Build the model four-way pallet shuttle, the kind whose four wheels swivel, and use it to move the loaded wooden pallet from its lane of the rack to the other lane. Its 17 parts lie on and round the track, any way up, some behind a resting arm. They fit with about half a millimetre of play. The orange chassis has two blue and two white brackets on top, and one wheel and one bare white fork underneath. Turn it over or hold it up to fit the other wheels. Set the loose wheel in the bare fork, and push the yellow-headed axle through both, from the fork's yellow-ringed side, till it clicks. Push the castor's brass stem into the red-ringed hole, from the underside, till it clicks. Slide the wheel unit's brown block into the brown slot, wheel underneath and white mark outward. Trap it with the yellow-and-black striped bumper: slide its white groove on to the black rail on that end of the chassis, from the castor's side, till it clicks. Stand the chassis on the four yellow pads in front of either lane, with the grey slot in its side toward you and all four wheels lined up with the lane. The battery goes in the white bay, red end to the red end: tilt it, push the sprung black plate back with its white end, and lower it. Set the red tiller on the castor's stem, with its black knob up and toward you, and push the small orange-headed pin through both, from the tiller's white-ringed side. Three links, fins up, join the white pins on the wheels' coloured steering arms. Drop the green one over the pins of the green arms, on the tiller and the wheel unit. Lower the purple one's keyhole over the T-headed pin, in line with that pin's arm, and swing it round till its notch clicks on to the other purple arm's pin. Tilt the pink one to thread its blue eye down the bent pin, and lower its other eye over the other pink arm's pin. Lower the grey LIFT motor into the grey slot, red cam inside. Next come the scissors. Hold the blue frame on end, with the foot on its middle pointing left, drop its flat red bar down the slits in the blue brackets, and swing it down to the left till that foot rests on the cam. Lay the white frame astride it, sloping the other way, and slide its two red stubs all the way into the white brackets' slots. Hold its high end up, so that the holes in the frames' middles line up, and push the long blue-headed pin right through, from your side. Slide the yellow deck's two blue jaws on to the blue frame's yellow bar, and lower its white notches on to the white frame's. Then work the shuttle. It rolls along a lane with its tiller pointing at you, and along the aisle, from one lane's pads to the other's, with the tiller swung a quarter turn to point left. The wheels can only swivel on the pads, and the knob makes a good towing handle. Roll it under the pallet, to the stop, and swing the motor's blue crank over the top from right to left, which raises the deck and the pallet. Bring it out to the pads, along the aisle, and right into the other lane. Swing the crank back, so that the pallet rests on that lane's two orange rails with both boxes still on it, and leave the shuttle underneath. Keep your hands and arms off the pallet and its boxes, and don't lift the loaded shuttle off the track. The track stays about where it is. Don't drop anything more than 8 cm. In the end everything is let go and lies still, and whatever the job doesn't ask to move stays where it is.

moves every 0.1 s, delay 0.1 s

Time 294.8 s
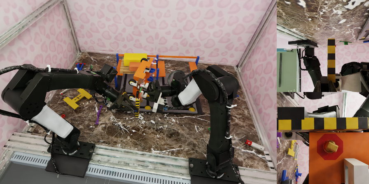C547 R500644383401496486505400496031 L496655365580553472535496594012

L499502499
hold
hold
hold
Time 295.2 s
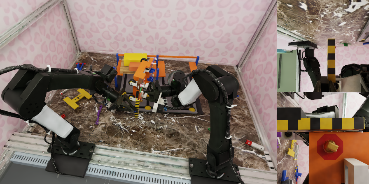C547 R500644382401496486505400496031 L496656365580554473535497594012

hold
L501497500
L501495499
L501493499
L501491500
L502491500
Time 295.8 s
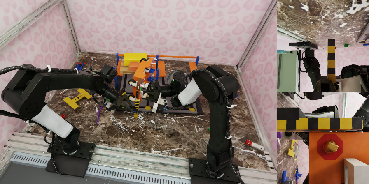C547 R500644382401496486505400496031 L496656365579555473534497594012

L502491501
L503491501
L503491501
L503491501
L503491501
L503492501
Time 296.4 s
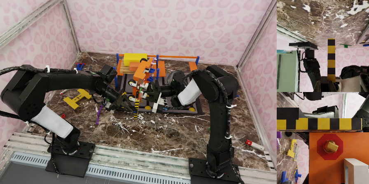C547 R500644382401496485505400496031 L495656365579555473534498594012

L503493502
L503494502
L502496502
L502497501
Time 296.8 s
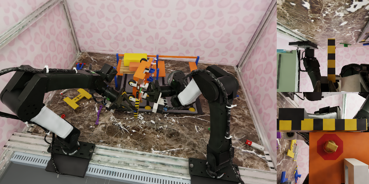C547 R500644382401496485505400496031 L496655365579555473534498594012

L501498501
L501498501
L501498501
L501498501
L501498501
L501498500
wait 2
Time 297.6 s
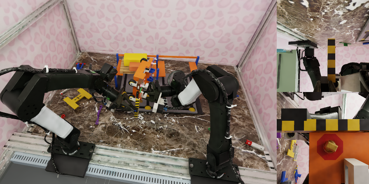C547 R500644382401496485505400496031 L496654365579555473534497594012

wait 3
L499503502
L497505503
L497506503
L497508502
L497509502
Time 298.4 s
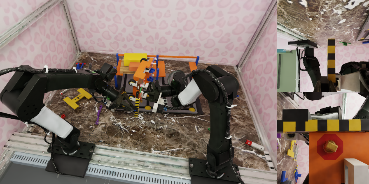C547 R500644382401496485505400496031 L496654365580554473534496594012

L498509501
L498509501
L497509500
L497509500
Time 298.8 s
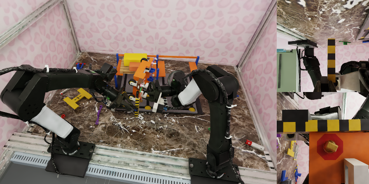C547 R500644382401496486505400496031 L496654366580554473535495594012

L497509500
L497509500
L497509500
L497508500
L497507500
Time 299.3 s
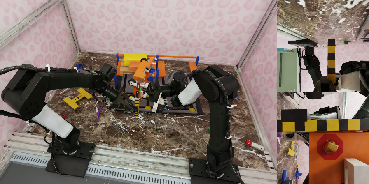C547 R500644383401496486505400497031 L496655366580553472535496594012

L497506500
L498504499
L498503499
L499502499
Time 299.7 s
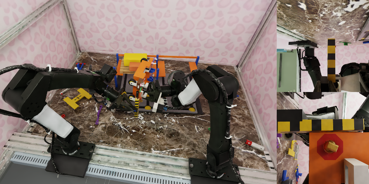C547 R500644383401496486505400497031 L496656366580553472535496594012

hold
hold
L499499499
L500497498
L500495498
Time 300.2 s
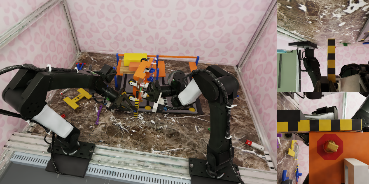C547 R500644383401496486505400496031 L495656366580554473535496594012

L501492497
L501492498
L502491498
L502491499
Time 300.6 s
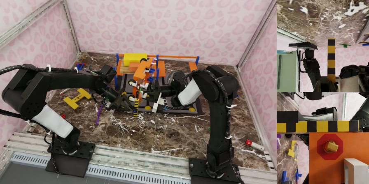C547 R500644382401496485505400496031 L495657366579555473534497594012

L502491499
L502491499
L502491499
L502491500
L503492500
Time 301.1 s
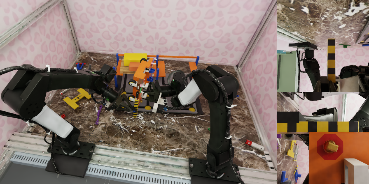C547 R500644382401496485505400496031 L495656366579555473534497594012

L503494500
L502495501
L502497501
L501497501
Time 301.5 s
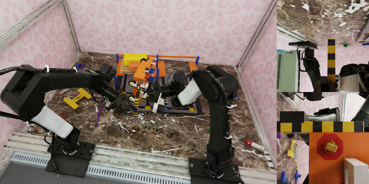C547 R500644382401496485505400496031 L495655365579555473534498594012

L501498501
L501498501
L502498501
L502498501
L501498500
L501498501
L501498501
L502498500
L502498500
L501498500
L501498501
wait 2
L501500500
L500503501
L500504501
L500506501
L500506500
L500505500
L500506499
L500506499
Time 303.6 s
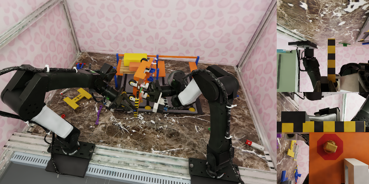C547 R500644382401496485505400496031 L495655366579555473534497594012

L500506499
L499505499
L499505499
L499505499
L499505499
L499505499
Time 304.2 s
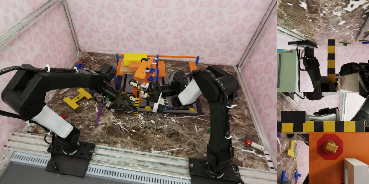C547 R500644382401496485505400496031 L495655366580554473534497594012

L499505499
L498504499
L499500498
L499496497
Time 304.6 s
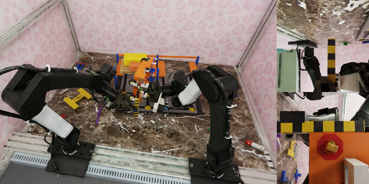C547 R500644382401496485505400496031 L496655366580553473534496594012

L499495497
L499495498
L499494498
L499493498
L499493498
L499492498
L499492499
L500491499
L500491499
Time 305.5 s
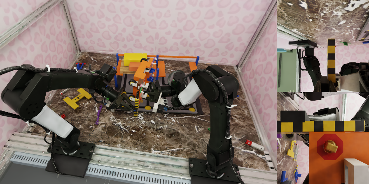C547 R500644382401496485505400496031 L495655365580553472535497594012

L500490499
L500490500
L500491500
L500491500
